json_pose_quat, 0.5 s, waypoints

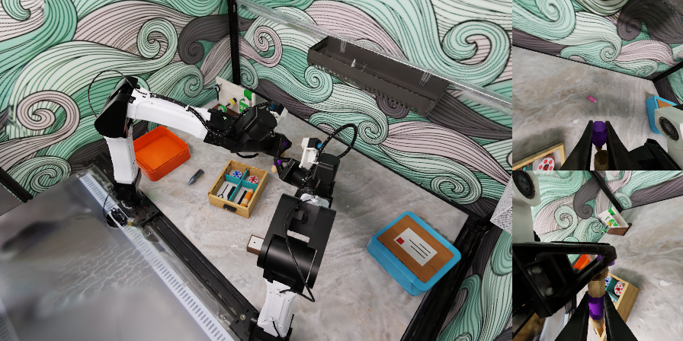R 359 -19 184, 19 96 -20, 62 -28 -74, 20. L 410 -1 210, 83 -18 -52, -1 -95 32, 19. Camera -96 -360 821, 46 44 -77, 69 -72 0
{"right": {"position": [0.359, -0.019, 0.184], "rotation": [0.567, -0.749, -0.201, -0.280], "gripper": 0.020}, "left": {"position": [0.410, -0.001, 0.210], "rotation": [0.146, 0.869, 0.075, 0.467], "gripper": 0.019}}

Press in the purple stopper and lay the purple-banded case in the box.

{"right": {"position": [0.360, -0.020, 0.184], "rotation": [0.564, -0.749, -0.200, -0.283], "gripper": 0.008}, "left": {"position": [0.407, -0.003, 0.225], "rotation": [0.160, 0.858, 0.085, 0.481], "gripper": 0.007}}
